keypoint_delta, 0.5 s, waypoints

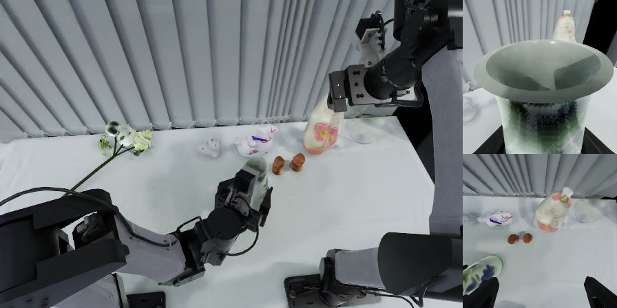R 235 384 394, -4 88 47, 99 -1 10, 92. L 53 567 310, 50 16 85, 86 -2 -50, 69. Camera 688, 0 82 57, 100 0 0

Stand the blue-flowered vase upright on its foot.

R500500500 L498501501460503524531501480
